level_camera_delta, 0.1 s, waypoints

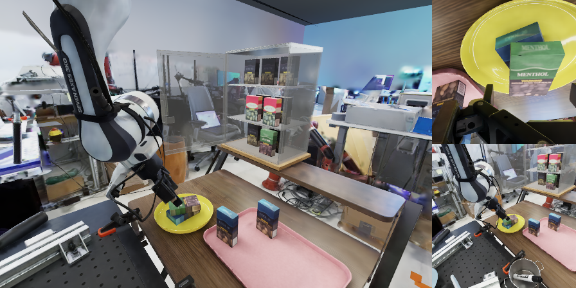R -116 350 538, 53 83 17, -31 1 95, 86. Camera 427, 0 32 95, 100 0 0

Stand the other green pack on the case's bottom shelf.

R512530509499501500499
